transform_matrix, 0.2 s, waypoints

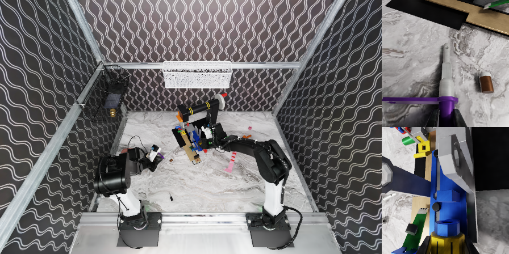R 413 1 69, 40 56 -72, 40 -82 -41, 32. L 332 256 21, 57 -58 -58, -67 -74 7, 15. Camera -125 62 900, 63 0 -78, 0 -100 0
right matrix: 0.822 0.402 0.404 0.413 0.125 -0.818 0.561 0.001 0.556 -0.410 -0.723 0.069; gripper: 0.032
left matrix: 0.471 -0.671 0.573 0.332 -0.347 -0.738 -0.579 0.256 0.811 0.074 -0.581 0.021; gripper: 0.015

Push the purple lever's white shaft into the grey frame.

right matrix: 0.782 0.399 0.479 0.415 0.221 -0.896 0.385 -0.009 0.582 -0.196 -0.789 0.067; gripper: 0.021
left matrix: 0.472 -0.671 0.572 0.332 -0.347 -0.738 -0.579 0.255 0.811 0.074 -0.581 0.021; gripper: 0.000
